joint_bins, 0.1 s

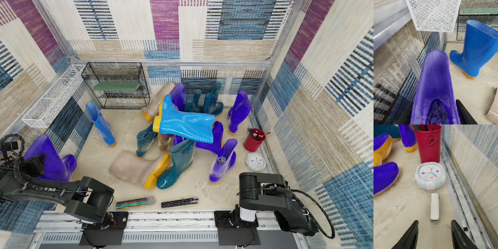R joints -103 77 29 -53 -64 -101, 116 -475 89, 89 -12 -45, -14 -99 -1, 44. L joints 83 60 65 -51 59 48, 175 525 306, 89 24 -39, 23 -97 -9, 47. Camera -133 -68 868, 64 -1 -77, -1 -100 1

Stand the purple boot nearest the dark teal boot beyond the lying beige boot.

128 128 128 128 128 128 124 128 128 128 127 128 129 6
